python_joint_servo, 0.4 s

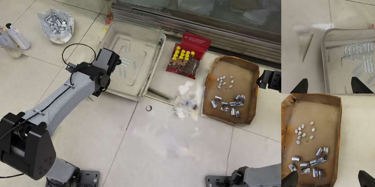R joints -24 93 82 -53 -8 -9, 364 -449 187, 45 -6 -89, -22 -97 -5, 90. L joints -22 95 74 -49 -31 -88, 373 254 151, 46 37 -81, 87 -38 32, 64. Camera -2 52 800, 45 1 -90, 4 -100 1
right.servo_j([-0.426, 1.624, 1.433, -0.931, -0.134, -0.159])
right.gripper.move(0.090)
left.servo_j([-0.376, 1.657, 1.291, -0.861, -0.534, -1.532])
left.gripper.move(0.064)

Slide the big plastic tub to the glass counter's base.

right.gripper.move(0.092)
left.servo_j([-0.291, 1.566, 1.206, -0.817, -0.442, -1.246])
left.gripper.move(0.092)
